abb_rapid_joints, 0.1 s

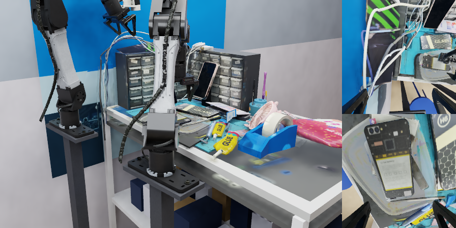R joints 38 116 97 -69 0 -33, 312 16 88, 3 1 -100, 95 -31 2, 93. L joints 12 78 99 -83 7 12, 285 270 312, 49 -2 -87, -3 -100 1, 93. Camera -499 -768 405, 67 68 -31, 71 -70 0
T_ROB_R: MoveAbsJ [38.3,116.3,96.9,-68.6,0.4,-33.4], vmax, fine, tool0;
T_ROB_R: g_MoveTo 93.2;
T_ROB_L: MoveAbsJ [12.1,78.0,99.4,-82.8,7.1,12.0], vmax, fine, tool0;
T_ROB_L: g_MoveTo 93.2;

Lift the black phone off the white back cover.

T_ROB_R: MoveAbsJ [39.1,118.7,98.4,-69.3,0.0,-37.7], vmax, fine, tool0;
